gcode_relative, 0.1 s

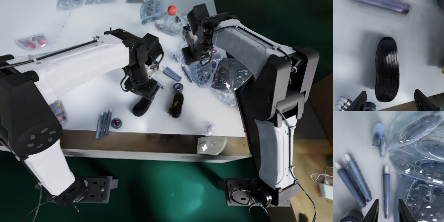R 524 -98 82, 38 15 -91, 36 -93 0, 30. L 343 95 77, 4 1 -100, -45 -89 -3, 69. Camera 51 -3 554, 42 1 -91, 1 -100 -1

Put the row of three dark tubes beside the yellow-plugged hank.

T1 G91 G1 X2.0 Y1.7 Z-1.0 A0.0 B0.0 C0.0 S28.6
T2 G91 G1 X-1.1 Y1.5 Z-0.2 A0.0 B0.2 C-0.2 S69.6
